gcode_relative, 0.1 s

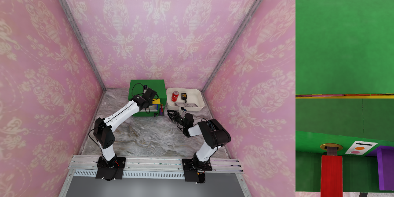R 364 -128 122, 68 71 -15, 2 -23 -97, 49. L 409 71 244, 73 3 -69, 4 -100 0, 50. Camera -100 40 889, 63 2 -78, 2 -100 0

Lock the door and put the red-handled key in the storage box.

T1 G91 G1 X1.0 Y1.6 Z-0.6 A2.5 B0.8 C-0.4 S49.9
T2 G91 G1 X0.0 Y0.0 Z0.0 A0.0 B0.0 C0.0 S37.8
